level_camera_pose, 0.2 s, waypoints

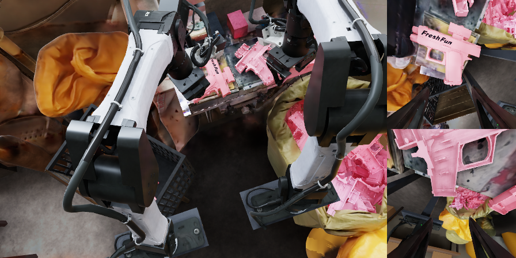R 159 634 349, 1 99 -17, 80 9 59, 62. L -82 620 334, 14 98 10, 57 0 -82, 75. Camera 694, -11 94 32, 99 12 0
R540658337501599483580509559062 L480655334514598510557500418075

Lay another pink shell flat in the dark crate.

R542658337502599484581508558062 L482655334517598511554500416075
